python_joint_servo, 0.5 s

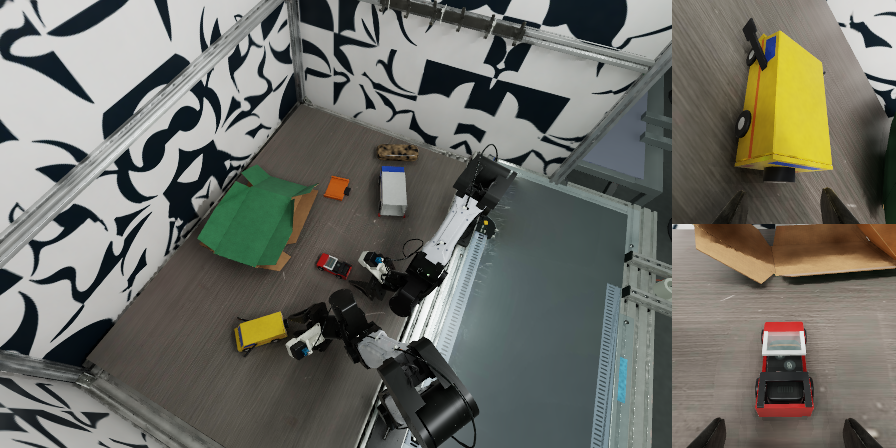R joints 78 115 56 -3 64 60, 228 31 50, 92 0 -40, 0 -100 0, 70. L joints -33 84 17 27 -42 -77, 311 242 54, 84 27 -48, 54 -52 66, 47. Camera 127 384 944, 22 -45 -87, -90 -44 0
right.servo_j([1.357, 2.012, 0.977, -0.058, 1.121, 1.052])
right.gripper.move(0.070)
left.servo_j([-0.569, 1.462, 0.301, 0.476, -0.736, -1.351])
left.gripper.move(0.047)

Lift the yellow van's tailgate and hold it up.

right.servo_j([1.306, 2.080, 0.940, 0.154, 1.093, 0.930])
left.servo_j([-0.512, 1.612, 0.297, 0.689, -0.648, -1.292])
left.gripper.move(0.046)
